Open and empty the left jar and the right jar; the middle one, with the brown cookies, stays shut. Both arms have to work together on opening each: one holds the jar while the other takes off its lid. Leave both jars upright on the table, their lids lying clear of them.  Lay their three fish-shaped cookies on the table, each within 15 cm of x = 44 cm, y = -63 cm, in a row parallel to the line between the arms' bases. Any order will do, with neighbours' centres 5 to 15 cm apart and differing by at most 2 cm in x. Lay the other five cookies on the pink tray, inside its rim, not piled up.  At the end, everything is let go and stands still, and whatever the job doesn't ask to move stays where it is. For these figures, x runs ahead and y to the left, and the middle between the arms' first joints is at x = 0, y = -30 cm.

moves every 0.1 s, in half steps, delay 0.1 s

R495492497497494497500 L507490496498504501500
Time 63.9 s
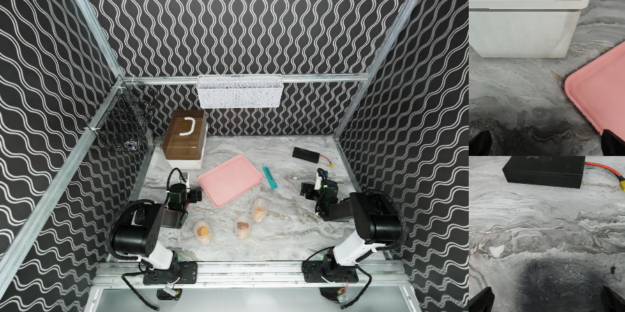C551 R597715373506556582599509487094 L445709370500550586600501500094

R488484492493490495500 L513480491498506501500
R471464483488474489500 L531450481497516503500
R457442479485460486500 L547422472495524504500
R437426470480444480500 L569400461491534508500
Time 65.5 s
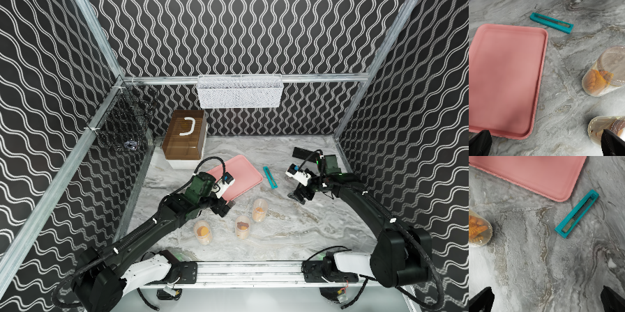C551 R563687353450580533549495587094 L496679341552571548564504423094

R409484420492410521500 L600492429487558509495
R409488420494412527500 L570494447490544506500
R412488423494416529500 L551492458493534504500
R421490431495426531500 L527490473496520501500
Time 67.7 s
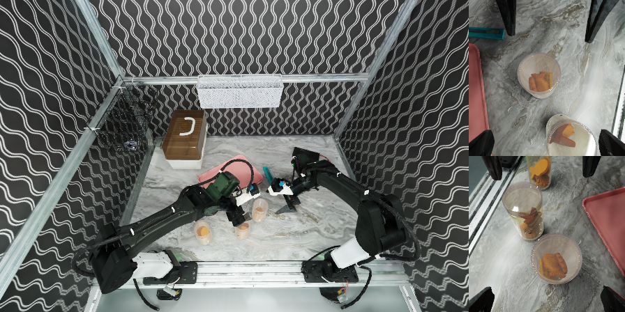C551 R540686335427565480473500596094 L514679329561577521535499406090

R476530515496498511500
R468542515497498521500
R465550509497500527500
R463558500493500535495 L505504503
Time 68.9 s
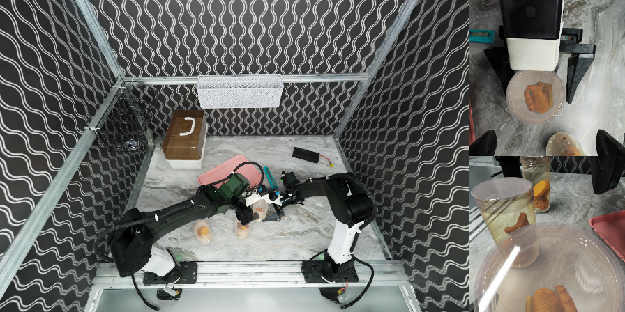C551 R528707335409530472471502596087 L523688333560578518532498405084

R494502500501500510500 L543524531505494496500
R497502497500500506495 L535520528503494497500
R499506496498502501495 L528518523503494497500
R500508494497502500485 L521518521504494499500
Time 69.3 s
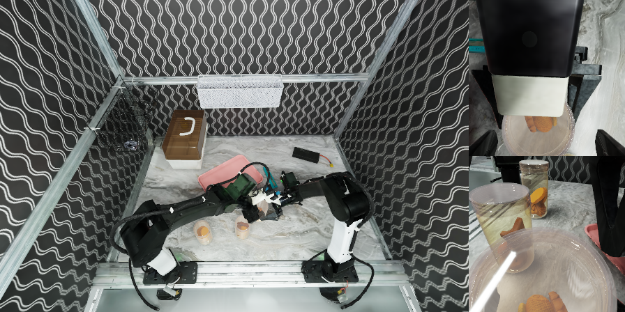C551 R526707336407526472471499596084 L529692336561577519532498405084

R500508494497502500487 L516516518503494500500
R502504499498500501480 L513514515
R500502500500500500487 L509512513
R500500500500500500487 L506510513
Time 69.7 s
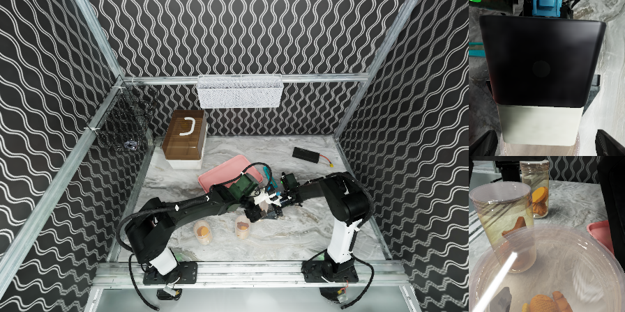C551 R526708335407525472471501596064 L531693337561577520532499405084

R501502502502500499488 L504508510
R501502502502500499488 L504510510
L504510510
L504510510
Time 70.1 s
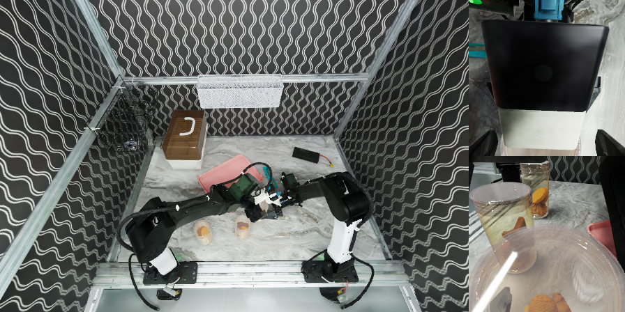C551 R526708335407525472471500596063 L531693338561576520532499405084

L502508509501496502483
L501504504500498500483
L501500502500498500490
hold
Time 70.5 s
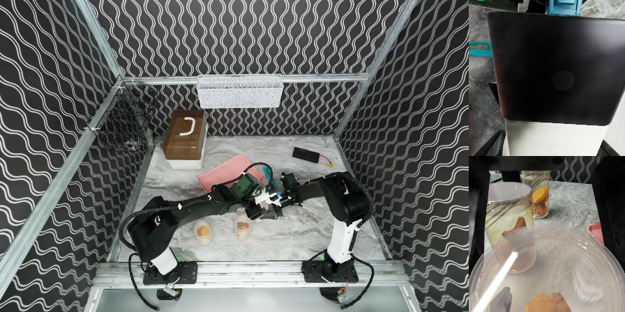C551 R526708335407525472471500596063 L532695339561577521534499406067

hold
hold
L500502500500500500487
L500502500500502500486
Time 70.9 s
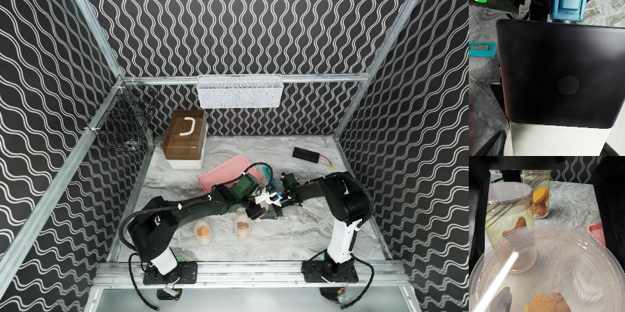C551 R526707335407525472471500596063 L532694339561577522535499406066

L499498498500500500488
L499494498500502500488
L499486498500500500488
L499480498
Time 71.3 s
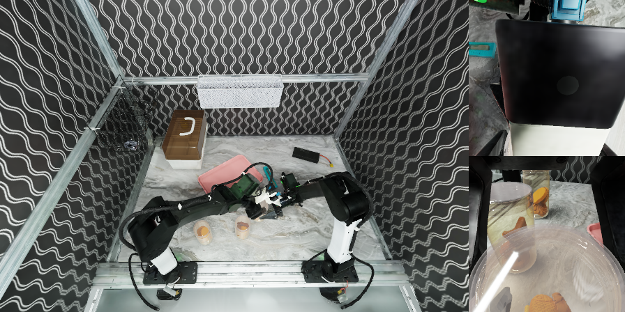C551 R526707335407525472471500596063 L532694339560577522535499406064

L499474498
L497470497
L486464493
L474460488
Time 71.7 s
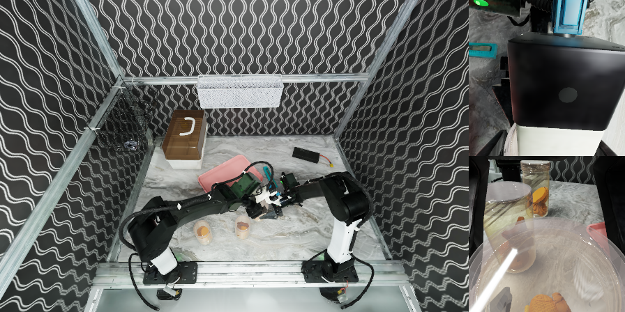C551 R526707335407525472471499596063 L532693339560577522535499406064

R500498500 L457450482
R500496500 L445444477
R500490500 L439452473
R500486500 L438468475
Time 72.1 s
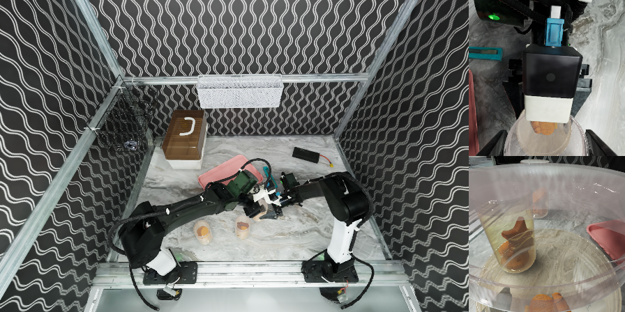C551 R526707335407525472471499596063 L530686337561576523535500406064

R500484500 L452490478495504504490
R500482500 L463504479494506505490
R500484500 L473512481494506505490
R500484500 L477512483495504504490
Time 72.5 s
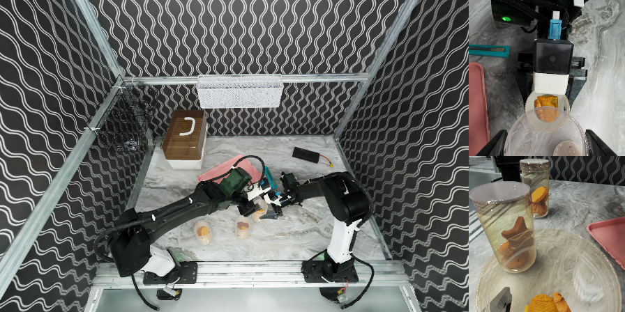C551 R526708335408526472471500596063 L524680336561575524535501407064

R500482500 L481508485495504504490
R500482500 L482506486
R500484500 L484504488
R499484498 L485502489
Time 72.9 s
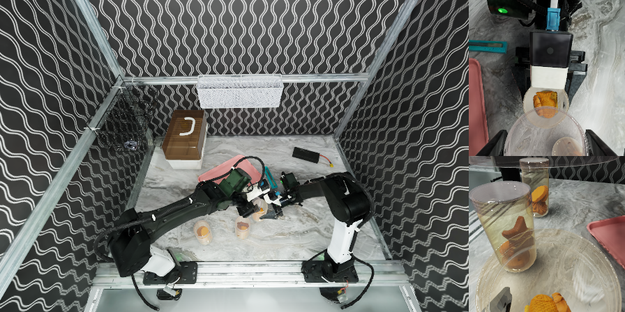C551 R526707335408527472471501596063 L524682336560576523535500406064

R499488498 L486502491
R499492498 L489502494
R499496498 L495502497
hold
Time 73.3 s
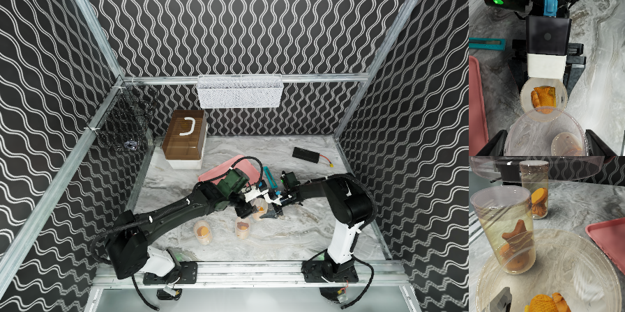C551 R526706335408527472471500596063 L522681334560577522534500406064

hold
hold
hold
L486500502500496500490
L474498504500492500490
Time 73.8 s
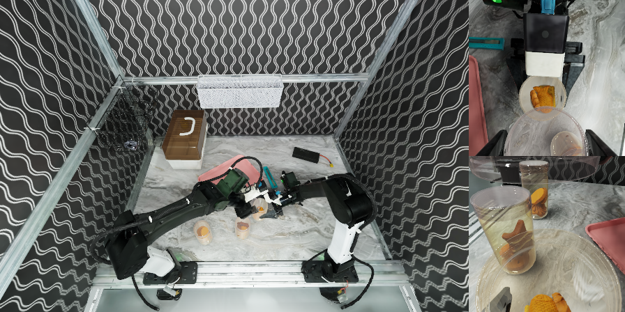C551 R526706335408527472471500596063 L522682334560577521534499406064

L440494507502482499490
L414488511500474497490
R502494499 L383486518502462499490
R501490502499502498490 L365484522500454500490
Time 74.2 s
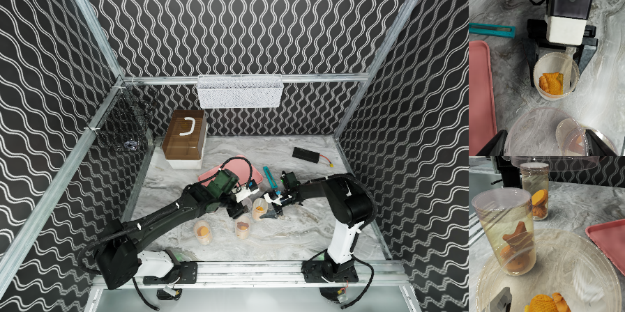C551 R526705335407526472471500596063 L511681335559576527542500409064

R504474507500504494490 L356488520498446501490
R505458512502506493490 L350492520497442503490
R506448519498510486490 L350498517495438504490
R502448527494514481490 L350502517493436504490
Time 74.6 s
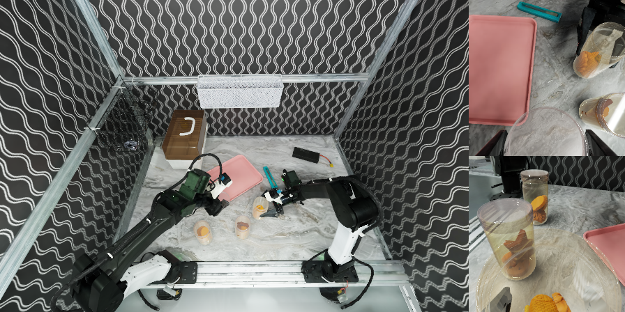C551 R526702335407525473472499596063 L491677339553574541562500421064

R494462542476520473490 L362520515493440504490
R488478553461524468490 L372536511493444504490
R480498565442532461490 L393562509493454504490
R475512575428536457490 L409576511494460502490
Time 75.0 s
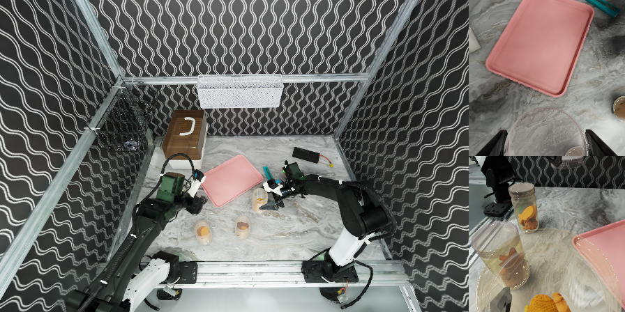C551 R526693339407529477478506597063 L467678341537575556584499445064

R470530575415542455490 L421584516498466501490
R468538576409544454490 L428582524504470502490
R468538576409548454490 L433576530510474502490
R468534579411552456490 L434572534513476502490
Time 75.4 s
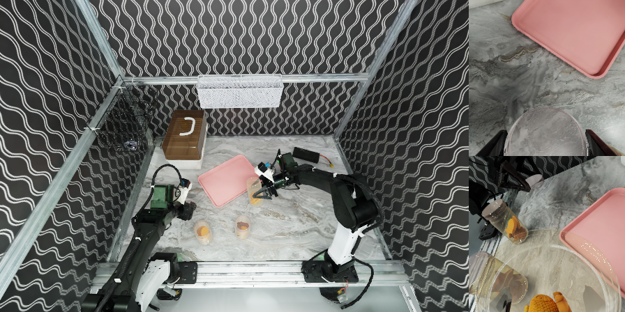C551 R520691351409538480500546589063 L451696340522579557594497467064

R468532579412554457490 L442568537514480501490
R468534579413556459490 L449562536514484501490
R469534580415558460490 L467550535515492502490
R469536580416560462490 L478540535515496502490
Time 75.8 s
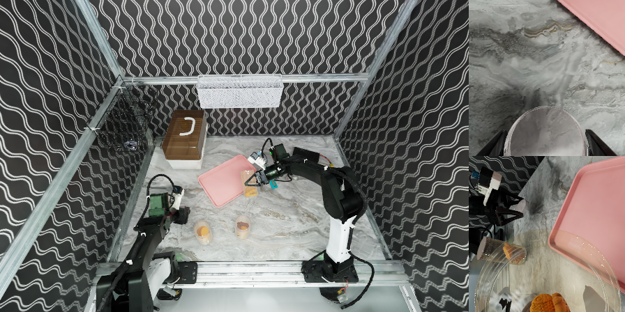C551 R515691361412544483524573564063 L442709340515580558598497479064

R469536580416564462490 L489528536518500503490
R468536579417566463490 L494524532515500502490
R469540577424562465490 L495516528515500502490
R473544572430560468490 L495510525513500502490
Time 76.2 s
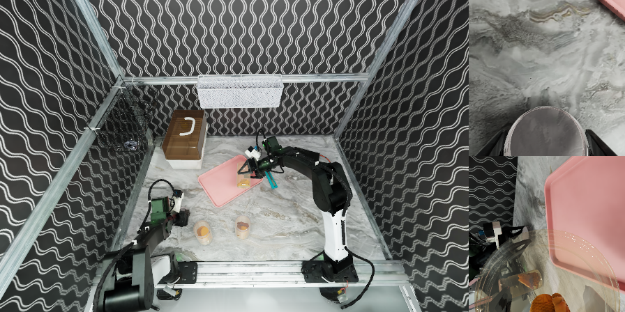C551 R508692374415551489549586516063 L440719341514579559598497481064

R480554562444550472490 L497502524513500502490
R485564553456540477490 L497500518510500502490
R489574542473528481490 L498498515507500502490
R492578536487518485490 L499498511
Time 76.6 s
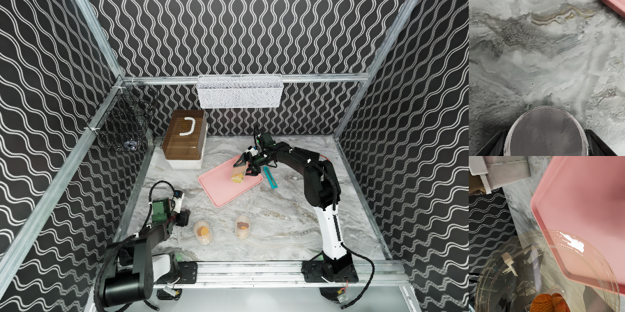C551 R504694382417555492556581484063 L439721343513577562598498481064

R491574532495510488490 L499500508
R489564536503506492490 L499500508
R489550533508504493490 L498500507
R491538532510504494490 L500500506
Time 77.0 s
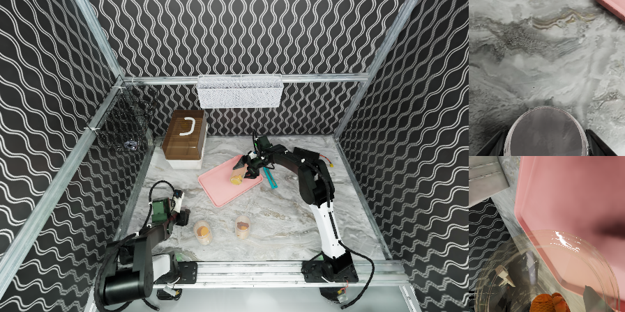C551 R503704384419558490558577472063 L439721344513577563598499481064

R492528528510504494490 L500498506
R494524527512504495490 L500498503
R494524524510502494490
R496526522510502494490
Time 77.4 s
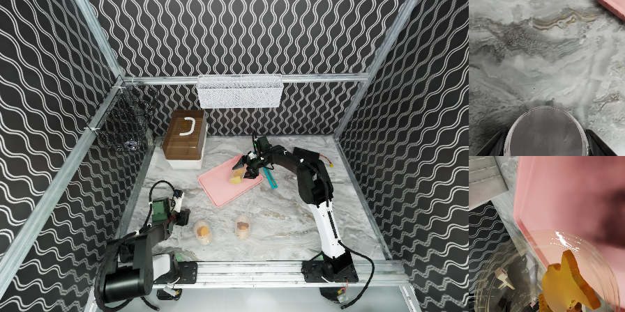C551 R503705385419558491558577472063 L439721344513576563598499481064

R494526521509502492490
R496526520509502492490
R496524517508502493490
R499516511507502496490
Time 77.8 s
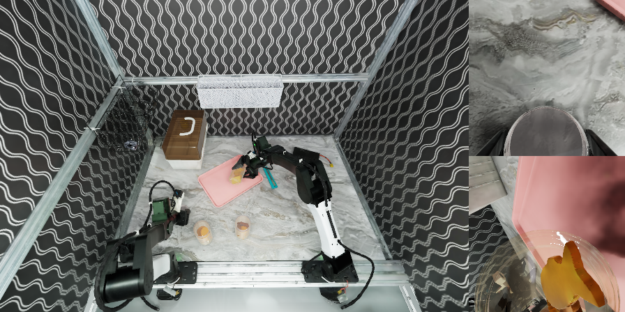C551 R502707386420559492559576473063 L439721344513576563598499481064

R499506508506500498490
R500498506
hold
hold
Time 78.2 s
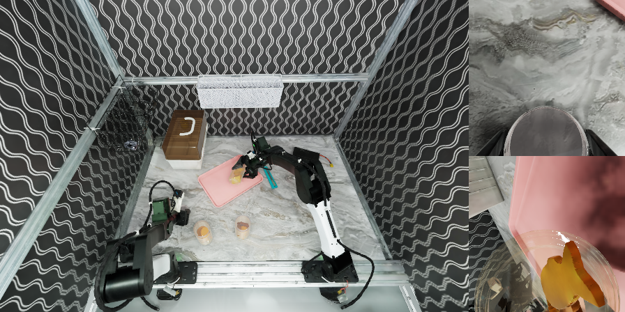C551 R502708388421561494560576475063 L439721344513576563598499481064

hold
hold
R499500498496502501490
R498502501493504501490 L498498501
R495502504484510500490 L500492500500500500514
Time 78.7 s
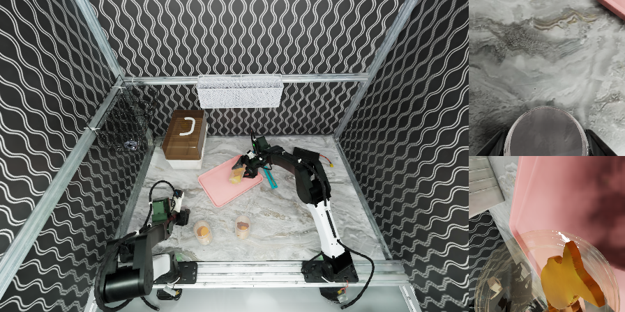C551 R502708388421561495560576475063 L439721344513576563598499481064

R491502508477516499490 L500486500500500500513
R489500509469520498490 L502470499500500500511
R489498509463524498490 L499460498
R491496508462524496490 L502446490497504500500
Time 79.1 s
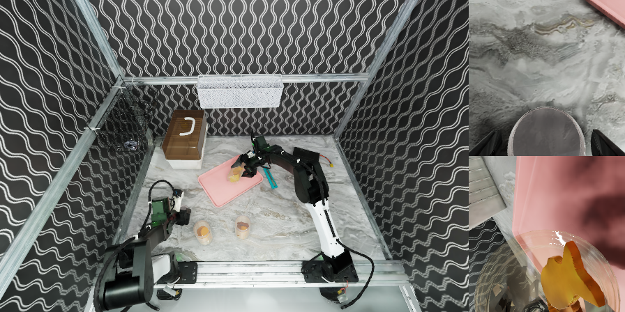C551 R501708390420560495558575468063 L439719344513576564598500481076

R494496505460524497490 L504440480491508502500
R491496502462524496490 L514436467484522506500
R492496499462522496490 L523436456478534511500
R482498492465520496490 L535440443471552515500
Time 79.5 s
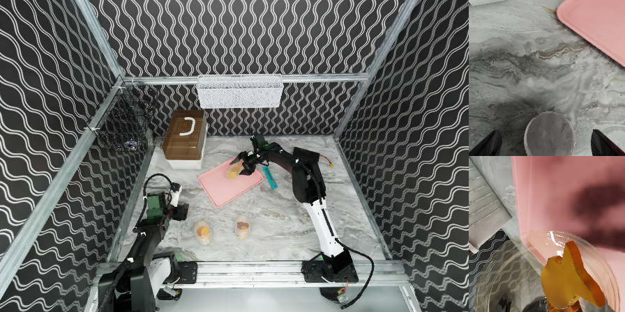C551 R499706393420560495554568450063 L439704345513574566597504477076

R475502487466518498490 L544442432465566518500
R466504476469514498490 L552448425463576519506
R461504473472512498490 L556452422465582518506
R457500472473510500490 L561464418465588515505
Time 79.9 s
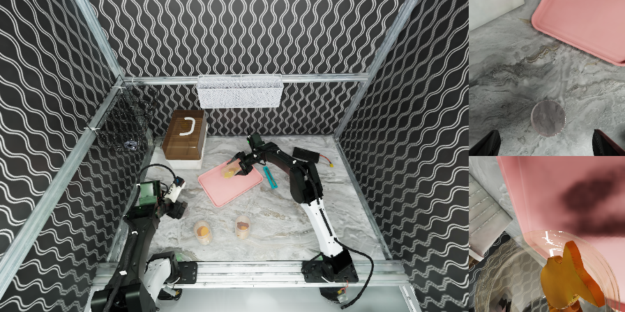C551 R494706391420560493551561439063 L442690341519581555587512452080

R455496473476510500490 L561468418467590511500
R455492476477510501490 L559470419471590507500
R455490479480510502490 L559472422473592502500
R453490480481510503490 L559476422477592499505
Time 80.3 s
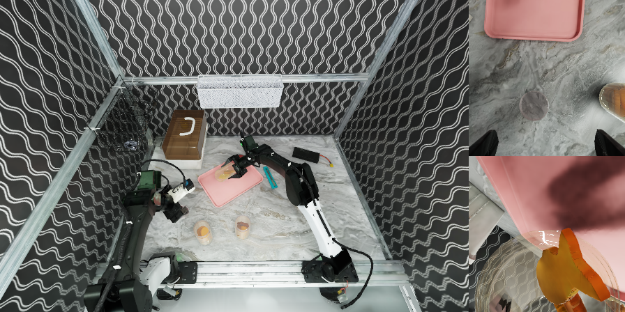C551 R487706386420560489549554432063 L449683334530589535559511420083

R453490480481510503490 L559478425478592496505
R453490480483508505490 L557484426481592490505
R452488478483506507490 L557486426482592486500
R455486476486502512490 L556492427484590482500
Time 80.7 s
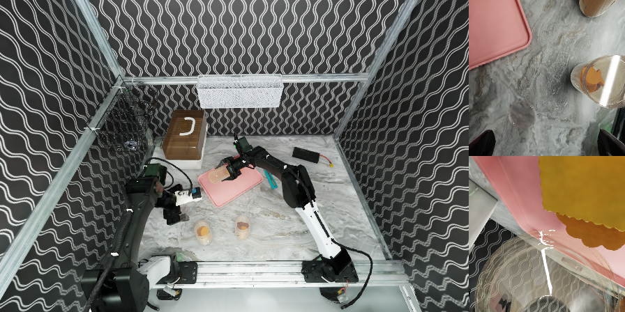C551 R479704382420558487547549427063 L456680328538591513520506402088

R458484470489498518490 L554496428484588479500
R460484466492494521490 L551498434486580478505
R463484461491490524490 L545500439487572476505
R459468462488490526490 L536496450489554478500
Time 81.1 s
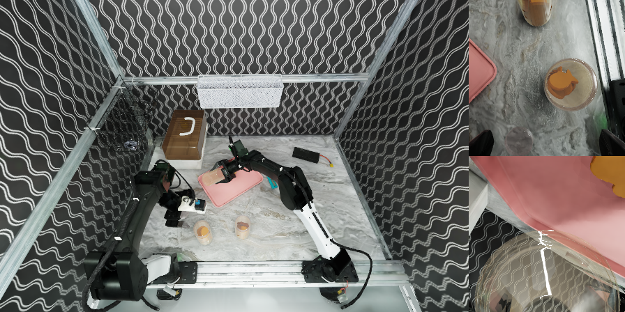C551 R473704378417553484545549425063 L463681321543590492479502402091

R457456466487490527490 L530494458489540481500
R457452472479494524490 L521492466487524485500
R459458475469496519490 L518492469487514488500
R466468482467498513490 L514490474488508489500
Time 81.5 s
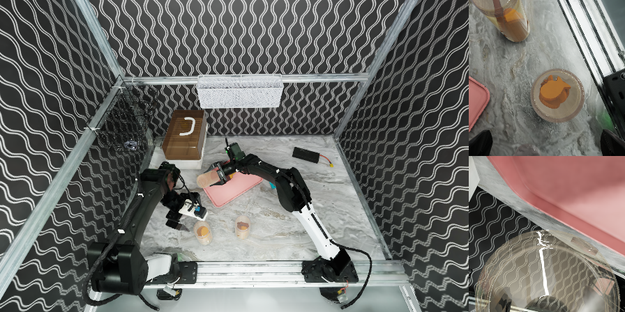C551 R466700373412542478543549424063 L466681318545588484461503408093

R472476490470500511490 L514490474486504491500
R485484492478500506490 L514490474486502491500
R495490494484500503490 L514490474486502491500
R497492497490500504490 L511492477488502492500
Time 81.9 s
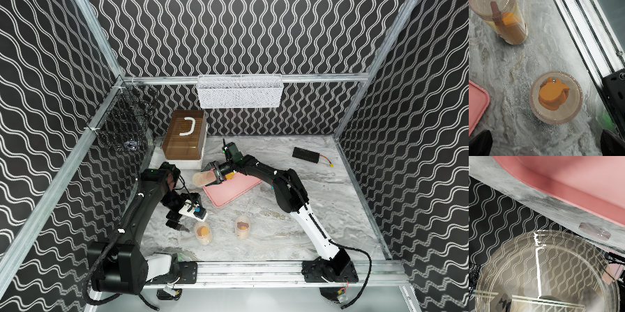C551 R463698372411536474541541419063 L466681317546587482459503409093

R497492497494498502490 L507494483489502494500
R499494498 L505496490492500497500
R499496498 L502498496
hold
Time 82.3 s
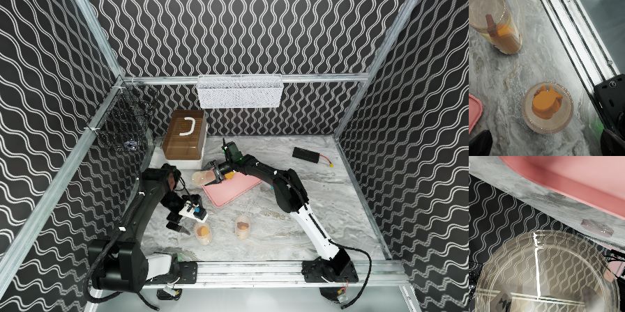C551 R462696372410535473540541418063 L468680315548585477458499409093

R502504496
R502504499
hold
hold
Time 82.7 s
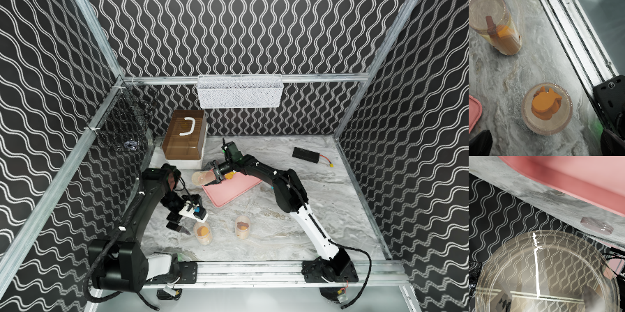C551 R462696372410534472541540418063 L468680314549584477458499409093

hold
hold
hold
hold
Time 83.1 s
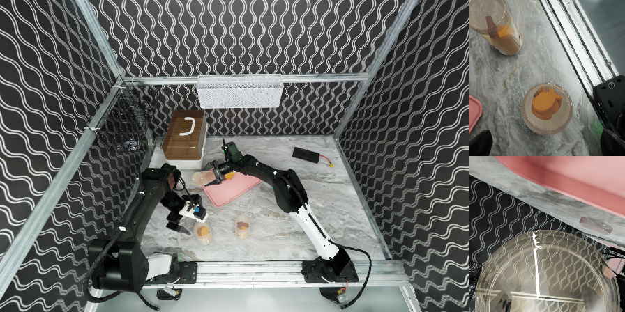C551 R462696371410534472541539418063 L468680314549584477458499409093

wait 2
R502496499
R503490497
R507474496
R510460494
R522448492512496505490
R533434489524492509490
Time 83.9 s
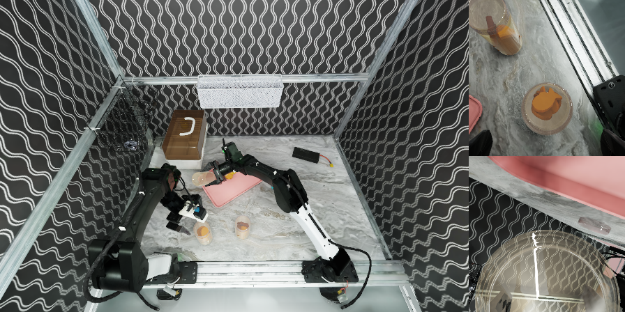C551 R462697371411535471541538417063 L468680314549584477458499409093

R553430488550482517490
R566426487572474525490
R583436491593466533490
R590450490605460538490
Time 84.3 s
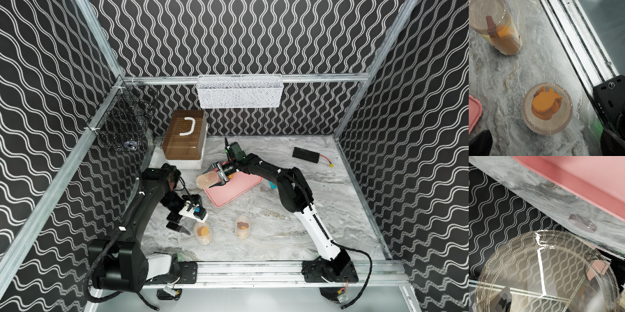C551 R469694368412536470546553429063 L468680314549584477458499409093

R590464482612456540490
R590470472616454539490
R589468465618454540490
R588462460620452543490
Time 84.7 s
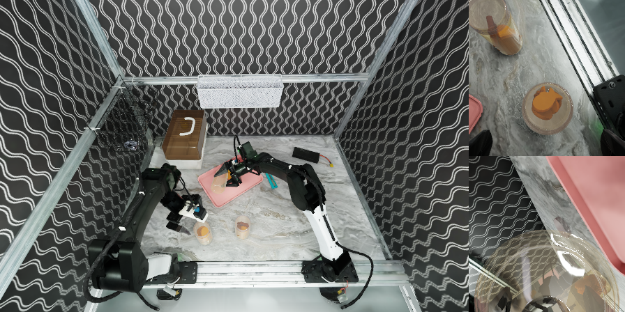C551 R483695366412537470546584470063 L468680315549584477458499409093

R588460458622452545490
R589464456623452546490
R590468448622454545490
R589470444622454545490
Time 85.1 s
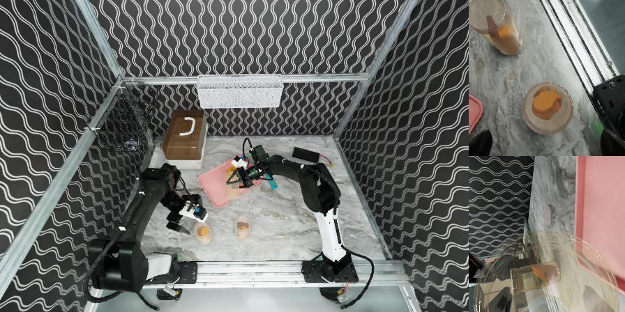C551 R497695360412537470530592526063 L468680315549584477458499409093

R589472438623456544490
R589472435625456545490
R590474429625458542490
R587476429626460544490
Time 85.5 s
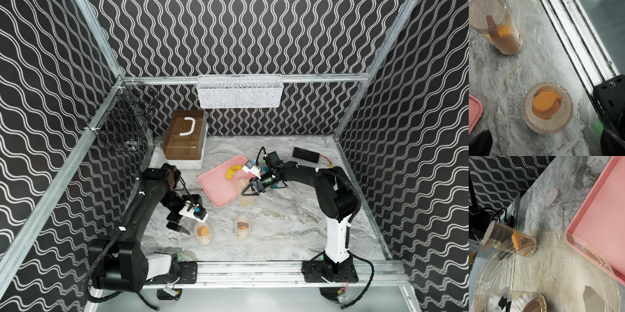C551 R510695352412537471509573568063 L468680315548584477458499409093

R577484430616464542490
R567490434607468540490
R545506445581472535490
R529518454562476531490
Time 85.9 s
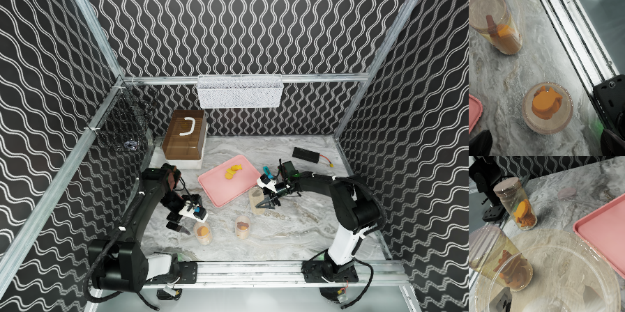C551 R524697340410535476484525596063 L468680315548585477458499409093

R511526467539480527490
R505536472524484524490
R501540477510490518490
R501536477505492514490
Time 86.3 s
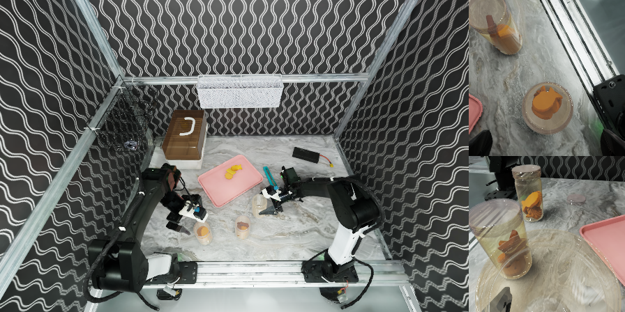C551 R526703337408530474474504596063 L468680315548585477458499409093

R503520482502494511490
R502512485504496510490
R504506486501498507490
R505502485500498506490
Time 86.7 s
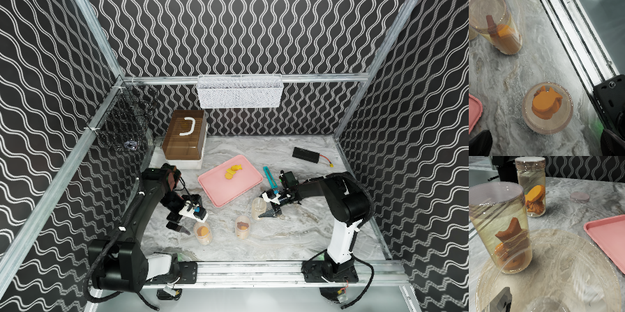C551 R525707336408528472472501596063 L468680315548585477458499409093

R505500482497498505490
R505500482495498504490
R505500482495498504490
R507502481494498502490
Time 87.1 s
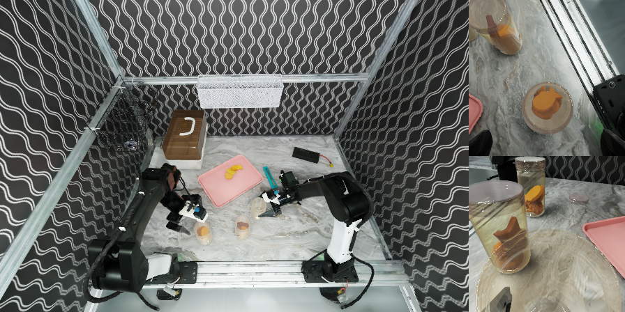C551 R525707337408527473471499596063 L468680315548585477458499409093

R507500483494498502490
R504500489
R503500495
R503500497
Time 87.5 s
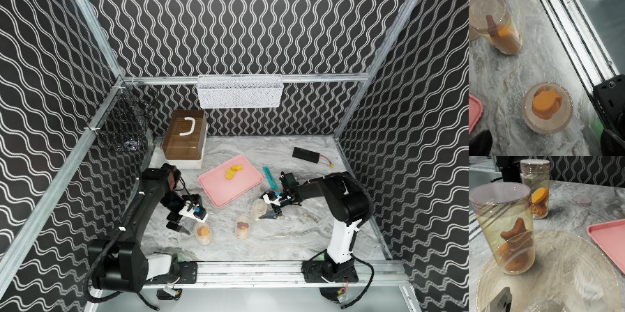C551 R526707335408526471470499595063 L468680315548585477458499409093

hold
hold
hold
hold
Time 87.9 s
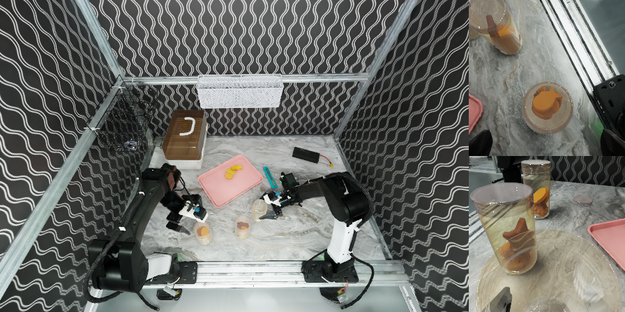C551 R526707335408525471470500595063 L468680315548585477458499409093

hold
hold
hold
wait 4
R500496503502502499517
